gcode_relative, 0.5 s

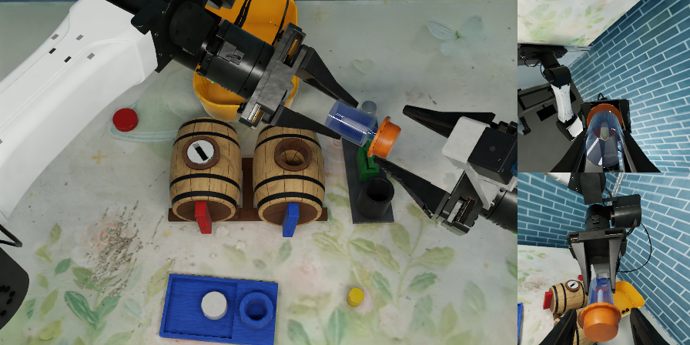R 270 -127 300, 55 83 -4, 78 -50 38, 51. L 308 -72 283, -33 -88 -35, 76 -47 46, 33. Camera 11 4 730, 46 0 -89, 0 -100 0

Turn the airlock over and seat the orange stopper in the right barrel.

T1 G91 G1 X-16.5 Y-8.9 Z-4.0 A-0.1 B1.7 C2.9 S51.2
T2 G91 G1 X1.7 Y14.6 Z-8.3 A2.7 B-5.8 C-1.6 S0.0
